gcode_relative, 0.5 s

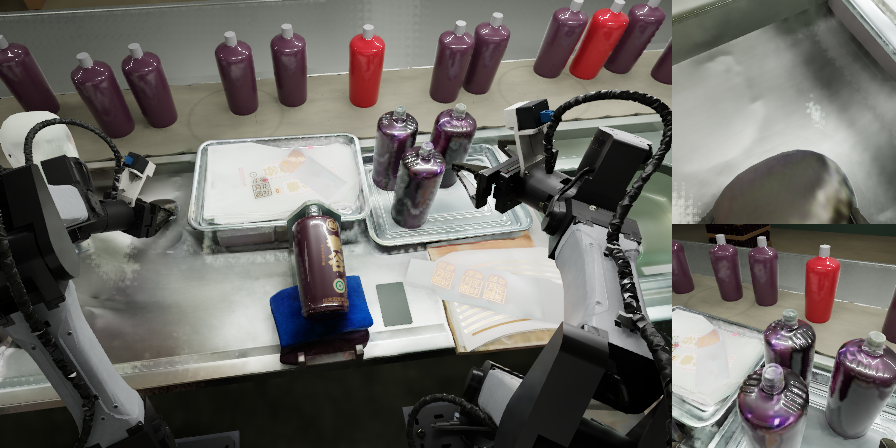R 326 -282 250, 88 40 -26, 42 -91 -1, 92. L 470 285 28, 58 -44 -69, -53 -84 8, 60. Camera -113 4 711, 59 -8 -80, -13 -99 1

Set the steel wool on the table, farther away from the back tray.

T1 G91 G1 X0.0 Y0.0 Z0.0 A0.0 B0.0 C0.0 S92.7
T2 G91 G1 X-12.8 Y5.5 Z6.5 A0.0 B0.1 C-0.1 S19.1
